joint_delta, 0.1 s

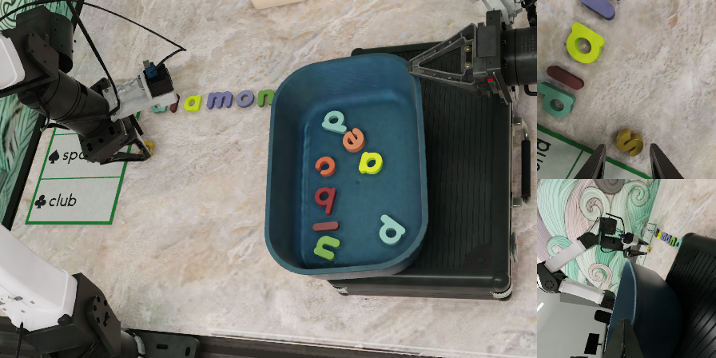R joints 15 115 42 65 -75 68, 320 -48 132, -1 100 -4, 24 -3 -97, 0. L joints 16 100 57 -43 9 75, 296 363 25, 10 -14 -99, -86 -52 -1, 39. Camera -121 -205 779, 40 40 -83, 17 -92 -36

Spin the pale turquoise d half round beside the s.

L464431535428494434500
